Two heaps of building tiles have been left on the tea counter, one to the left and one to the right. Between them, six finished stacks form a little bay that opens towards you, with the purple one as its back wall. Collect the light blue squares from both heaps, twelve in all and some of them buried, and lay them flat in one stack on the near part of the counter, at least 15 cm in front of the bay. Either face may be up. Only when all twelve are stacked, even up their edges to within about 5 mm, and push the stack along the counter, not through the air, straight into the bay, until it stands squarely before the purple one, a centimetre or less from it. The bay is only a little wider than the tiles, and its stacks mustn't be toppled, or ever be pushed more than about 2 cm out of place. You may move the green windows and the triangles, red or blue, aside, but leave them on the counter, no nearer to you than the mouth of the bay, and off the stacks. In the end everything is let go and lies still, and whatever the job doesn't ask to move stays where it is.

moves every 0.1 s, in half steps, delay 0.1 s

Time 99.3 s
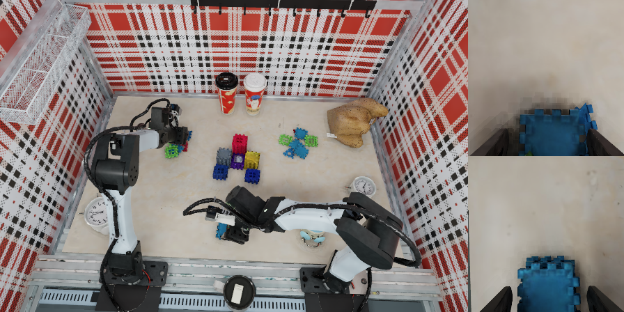C557 R488728326445583509515499599064 L442734428521573565597493476065

R500484500
R500466500 L500502496
R511446514
R519426529
R547422568 L500502498498500500472
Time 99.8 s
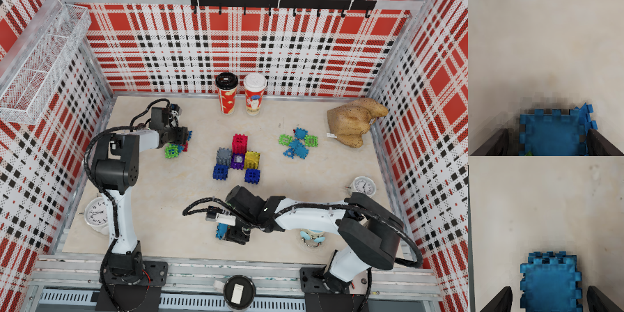C557 R489727326447584508515500599064 L442734428521573565597494476065

R576434595500500504500 L500502498498500500472
R603460607500504506500 L500500498498500500485
R609474601502504508500 L500500498498500500489
R609480597507506514500 L500500498498500500489
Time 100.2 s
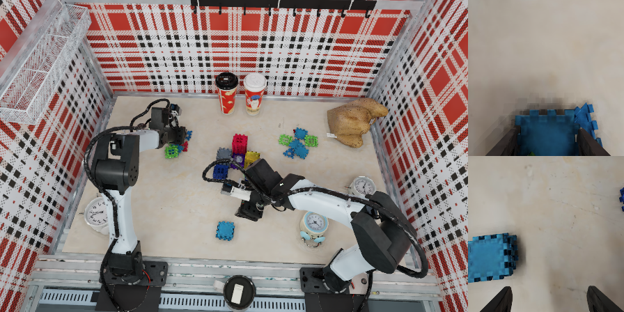C557 R502720344447583514526500597064 L442734428521573565597494476049

R605484597509508518500 L500500498498500500489
R603488599509508520500 L506492504
R601496602509510520500 L510484508
R597498608511510520500 L515432515504500500490
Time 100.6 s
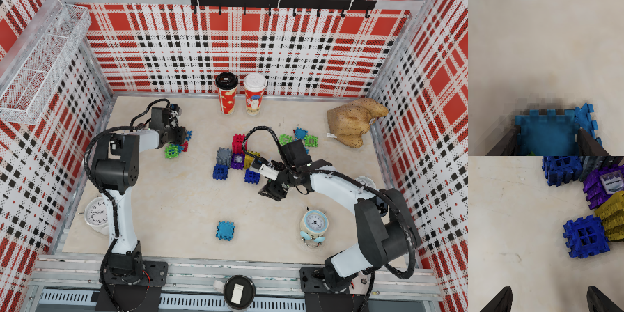C557 R526721364445580524541500591064 L442735427521573565597494476049

R595490618515510521500 L517380523512500499490
R594484624519510521500 L513342513514498499490
R596486626519510519500 L506314502514496499490
R585490612517508517500 L498350458506494502490
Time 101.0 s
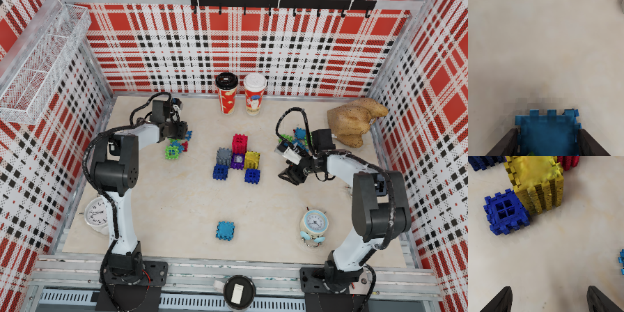C557 R542724381444576533552501585064 L444725429521573565597495475049

R577494601515504515500 L490406418498492502490
R564498583513500513500 L487470384488490505490
R557500573511496512500 L484508371482488505490
R543498556508494510500 L487524400482490505490
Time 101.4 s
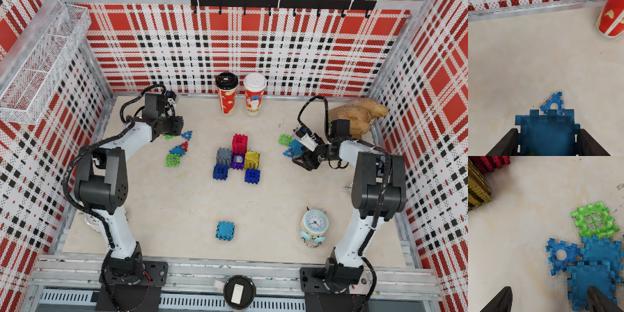C557 R557726397444572541559500581064 L443711417517574565597497477049

R530496541506492508500 L489526430486490505490
R511492516502492508500 L493510468494492502490
R500490504500492508500 L495498484498494500490
R496488496500494508500 L500482496504496498490
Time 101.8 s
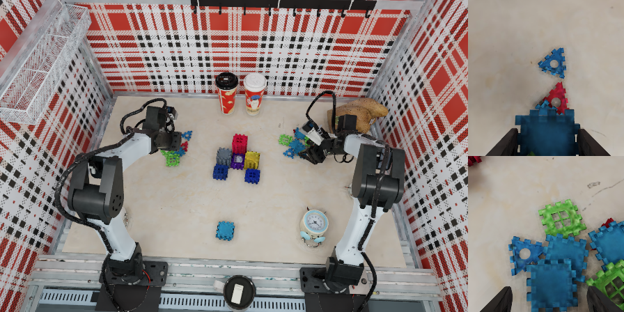C557 R562728404443570543559498581064 L441718406513580558598499480049

R496488498500494506500 L502478500506496498490
R498490498500494506500 L502478500506496498490
R498490498500494506500 L502478500506496498490
R498490498500496506500 L502480500506498498490
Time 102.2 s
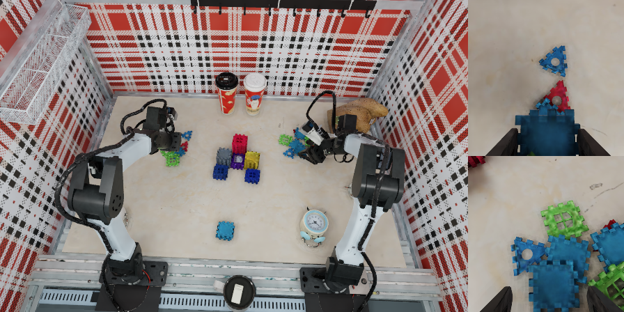C557 R562727404442569543558498582064 L441718405512581558598499481049

R500494498 L500484500
L500492502
hold
hold
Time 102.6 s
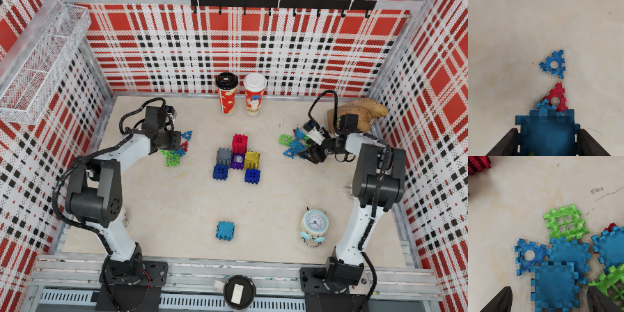C557 R562726404440568542557500582064 L441715405512579560598498482049

hold
hold
R502514506 L494508508
R502524510500500496500 L487516517498500500490
R503534512 L473534531
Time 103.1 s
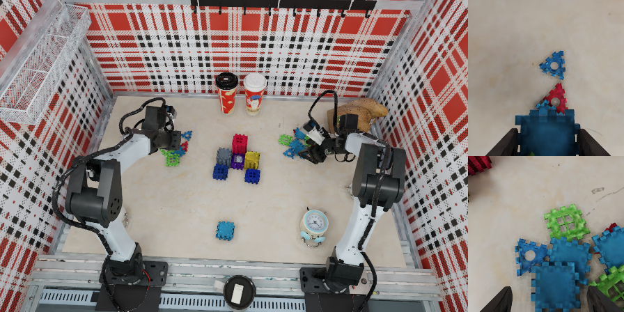C557 R562728404439568541556501583064 L441715406512579560598498482049

R503536514 L464552544494500502490
R503530514 L453560558494502502490
R501526514504502496500 L453552566496504502490
R503514512504502494500 L455540568500506502490
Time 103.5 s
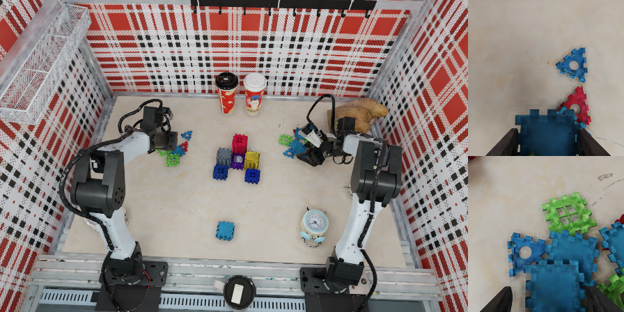C557 R562733405439569540556502583064 L435723410509582557599499485049

R502508508504502496500 L457534570500506500490
R502504506 L457532568500508500490
R502504506 L455534566498508500490
R502506504 L460536552496508500490
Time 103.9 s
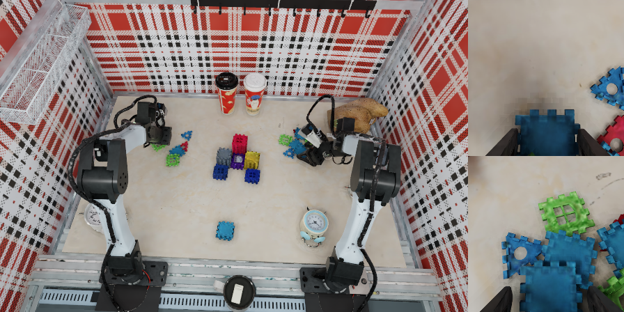C557 R562734405439568541556501583064 L428728420508582557599500485049

R502506502 L470540539494508500490
R502506500 L483544519494508498490
R502506498 L494546508492508498490
R502508496 L498536502494506498490
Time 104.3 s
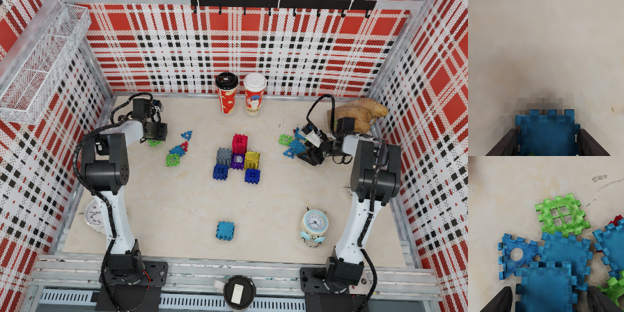C557 R562733406440568542557499582064 L423732426508582557599501484049

R500506496 L498526504496506498490
R498504496 L498518506498504498516
L498518506498504498516
L498518506498504498511
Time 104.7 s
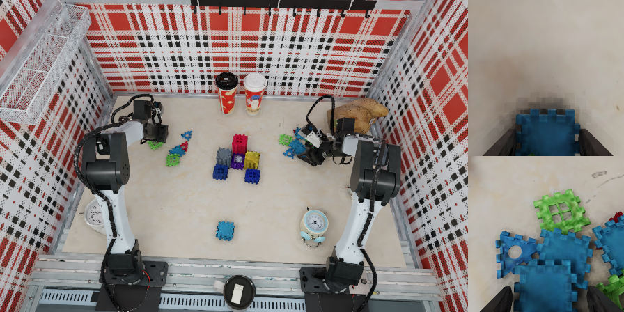C557 R563734406441569542557499582064 L423733426508582556599501484057

L498518504
L498514504
L498506504
R498498500500498500472 L498502504
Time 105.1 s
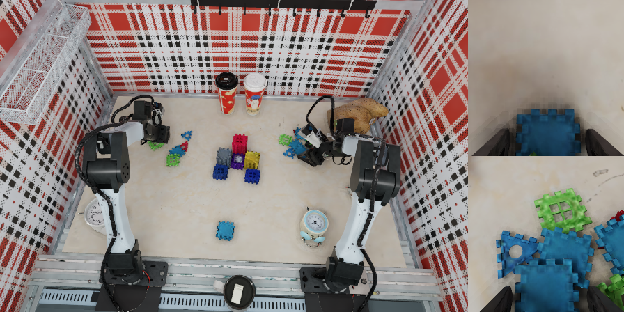C557 R562734406441569542557499582064 L423735426509583555598501482063

R500498500500498500472
R500498500500500500485
R500500500500500500488
R500500500500500500488
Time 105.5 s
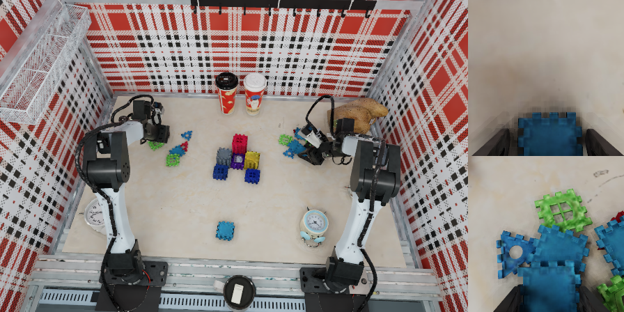C557 R562734406441569542557499582049 L423735427510582556598500482063

R500500500500500500488
L500490498
L500478498
L502464498486498503500
L502452496472498505500
R502478500502500500490 L502460494468496507500
R502456502504500498490 L503488476464496510500
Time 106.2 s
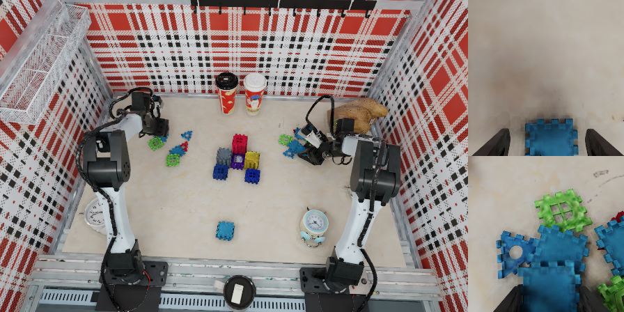C557 R562734406441569542557499582049 L422728431510584554598500482063

R502424504506502498490 L502524456464496508500
R504394508510504498490 L502536452470498505500
R504360508510520496490 L504526462480498505500
R500344502506534496490 L505512476488498505500
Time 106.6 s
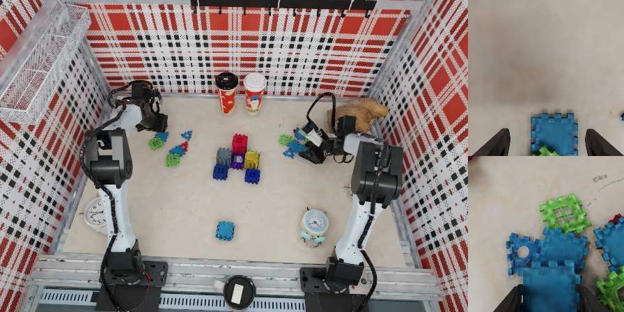C557 R562729405442570542558500581049 L422727429508589544599500483063

R497382474498558496490 L505506484492498504500
R496430446488580499490 L505504486494498504500
R501482434482588501490 L506504490
R512494449486592499490 L502502492
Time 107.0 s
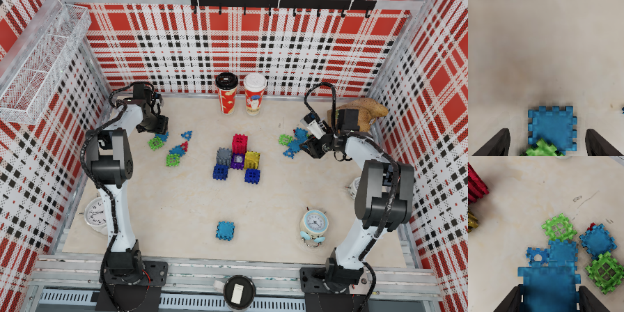C557 R559713398455573552576500566049 L422728427507591541598501483063

R521500479492576496490 L498500494
R526504495496562496490 L498500496
R527496511502542498490 L498500496
R523490513506528498490
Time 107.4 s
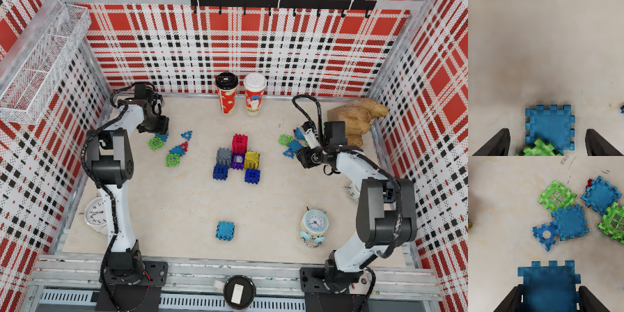C557 R559718390476580554593504536049 L423728427506591541599501483063

R517480515510516500490
R511478516512510499490
R509478514512506499490 L500494500
R507478514512504499490 L500494502
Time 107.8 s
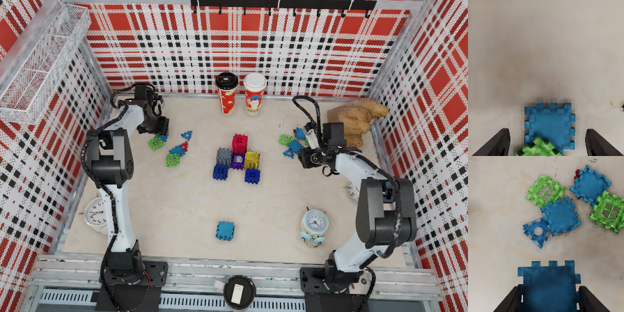C557 R561718390479581555595504531049 L423729426506591540599501483063

R507478512510504500490 L500494502
R504480510508502500490 L500492502
R504488506 L500494502
R502496502 L500494502
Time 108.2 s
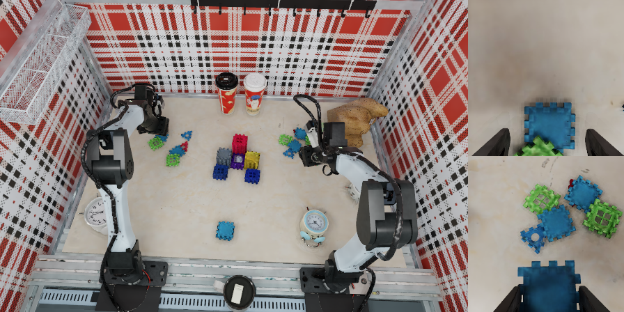C557 R561716392480578559595502530049 L423729426506592540599501483063

L500494502
L500494502
L500494502
R494492492502496498490 L502504504
R487484485504492498490 L504516506504500498500
R477484471504484498490 L504526506
R462488458502476498490 L504534508506500498500
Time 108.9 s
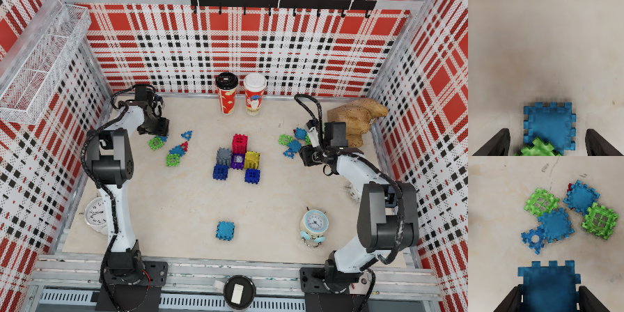C557 R561713391480577561595501530049 L423731426506592540599501483063

R445504440498466496490 L505530512508500498500
R435516427494458496490 L503528514506500498500
R424522409490450496490 L503518514
R417522402490444496490 L503512514
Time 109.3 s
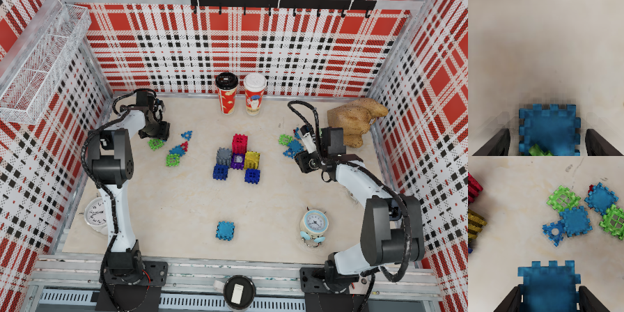C557 R554712383473576559590499543049 L423734425506591541599501484063

R411520396490440494490 L504514508
R411520392490440494490 L504516506
R413522390490442494490 L504516506
R417522388488442495490 L504518504
